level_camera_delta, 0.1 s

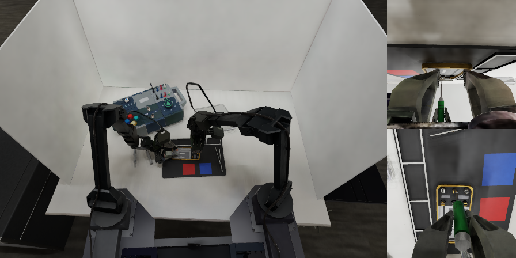R 17 870 479, 3 100 -1, 0 -1 -100, 13. L -87 943 490, 78 62 12, -13 -2 99, 34. Camera 961, 0 84 55, 100 0 0

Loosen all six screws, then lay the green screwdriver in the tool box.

R494496502501501501487 L496508497499500503501
